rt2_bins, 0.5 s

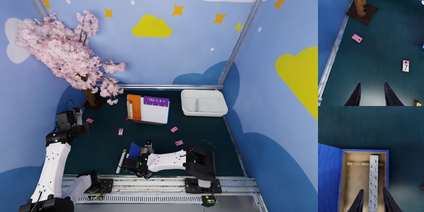R 139 5 57, 54 -2 -84, -6 -100 -2, 28. L 264 364 211, 65 13 -75, 19 -98 0, 35. Camera -135 -51 894, 63 -1 -78, 0 -100 1

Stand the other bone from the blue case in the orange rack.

0 129 128 127 128 128 128 182 128 128 128 128 128 128 161
